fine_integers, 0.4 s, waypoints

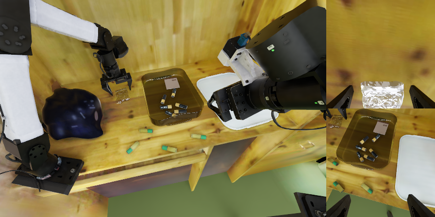R 190 -100 184, 58 39 -72, 57 -82 1, 85. L 374 311 18, -1 0 -100, 50 -87 0, 85. Camera -77 -5 439, 64 17 -75, 17 -98 -7
19041,-9952,18421,-25966,-8262,-10639,8525,37393,31060,1802,30355,8065,-122,8527

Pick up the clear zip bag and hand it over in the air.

19040,-9954,18416,-25966,-8262,-10639,8500,37372,31019,1146,30351,8073,-118,8408
